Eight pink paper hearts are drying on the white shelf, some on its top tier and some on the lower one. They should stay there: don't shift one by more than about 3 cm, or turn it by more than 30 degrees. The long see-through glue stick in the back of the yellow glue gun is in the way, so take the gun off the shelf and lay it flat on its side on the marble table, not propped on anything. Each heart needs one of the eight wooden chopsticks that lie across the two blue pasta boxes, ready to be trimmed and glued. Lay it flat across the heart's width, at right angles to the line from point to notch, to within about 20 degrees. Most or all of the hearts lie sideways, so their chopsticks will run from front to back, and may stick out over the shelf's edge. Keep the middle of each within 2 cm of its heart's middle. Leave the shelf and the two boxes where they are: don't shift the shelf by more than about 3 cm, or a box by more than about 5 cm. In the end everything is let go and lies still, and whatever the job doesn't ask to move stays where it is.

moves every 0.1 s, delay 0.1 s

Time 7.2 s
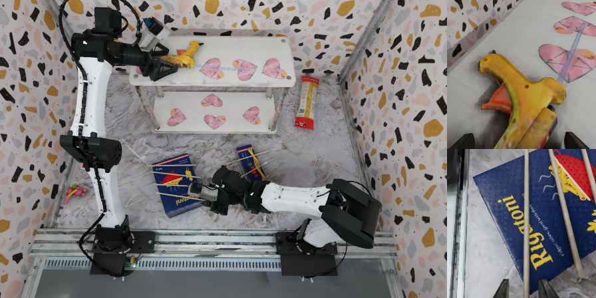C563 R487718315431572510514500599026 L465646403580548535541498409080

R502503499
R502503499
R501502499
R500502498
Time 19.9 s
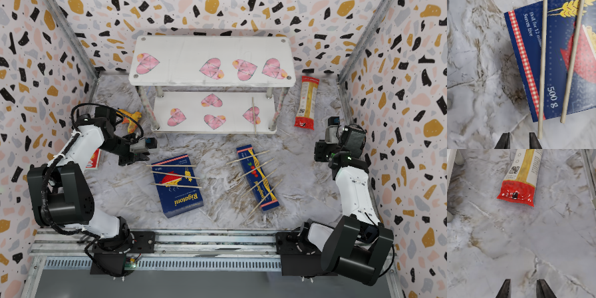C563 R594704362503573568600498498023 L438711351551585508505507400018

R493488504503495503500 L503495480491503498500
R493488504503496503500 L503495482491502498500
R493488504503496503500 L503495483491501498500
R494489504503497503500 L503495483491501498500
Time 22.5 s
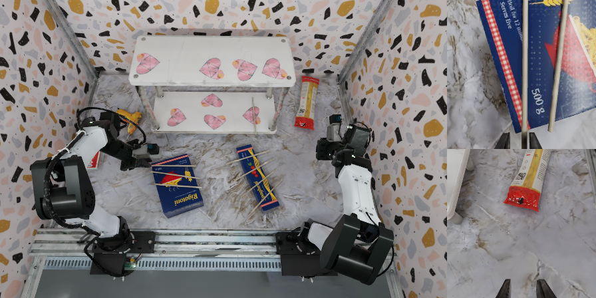C563 R592701363498572570600501503023 L439717348552585502503500400018

L501508496498500499494
L501506496498500499484
L500506496498500500487
L501505494497501500500
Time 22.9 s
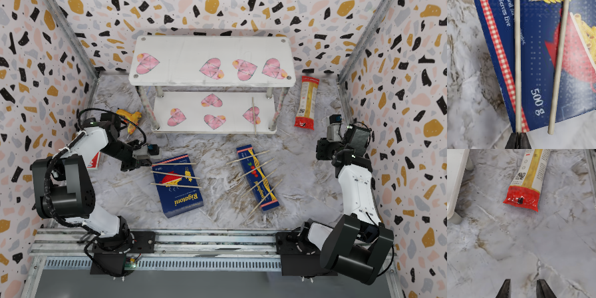C563 R592701363498572570600500502023 L439718348553585502503500400004

L501504491495501499500
L501498490495501499500
L501492489494500499497
L501485493496500500497
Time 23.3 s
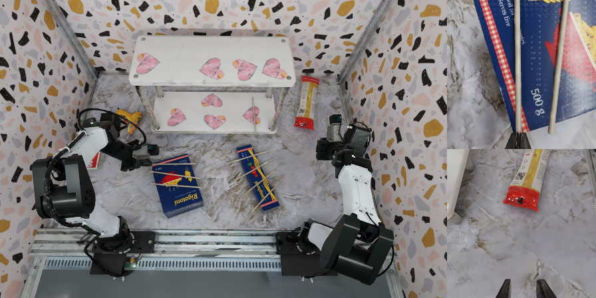C563 R592701363498572570600500502023 L439717348553585501502500400004

L500479497498500500497
L500482501
L500487500
L500492497
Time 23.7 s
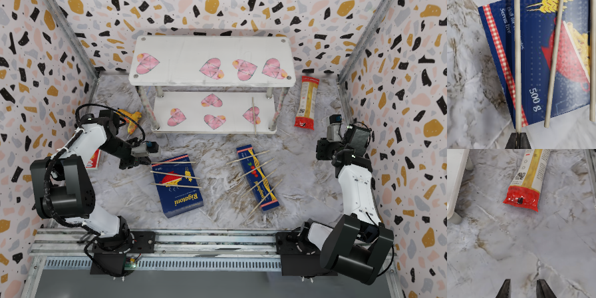C563 R592701363498572570600500502023 L439714348553585500502498400004

L500494497
L500494498
L500494499
L500495499
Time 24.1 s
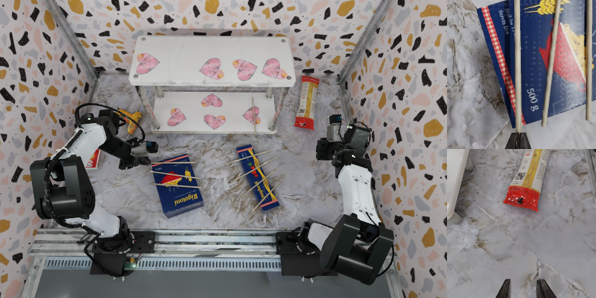C563 R592701363498572570600500502023 L439713347553585499502498400004

L500496500
hold
hold
hold
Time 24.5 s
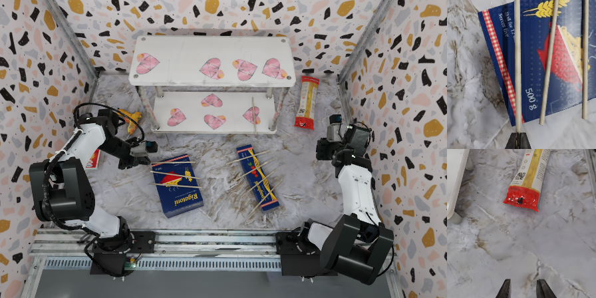C563 R592701363498572570600500502023 L439712347553585500502498400004

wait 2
L504495522514503500497
L509489543528506499497
L515485555539509500497
L519482558545511501497
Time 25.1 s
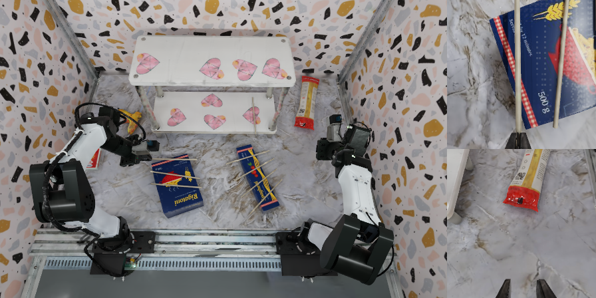C563 R592701363498572570600500502023 L441710355553584512498516401004

L524487551543511502497
L526492545540509503497
L529495543534505503497
L529494544530500503497
